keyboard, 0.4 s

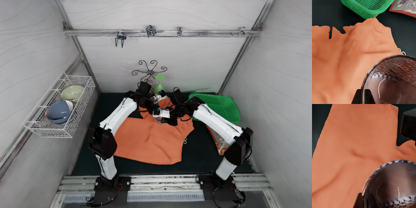R 46 639 411, -58 81 9, -2 -12 99, 6. L 25 637 503, 63 74 24, 44 -8 -89, 5. Camera 877, 1 76 65, 100 -1 0

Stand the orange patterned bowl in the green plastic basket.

R> f1 x6 L> z17
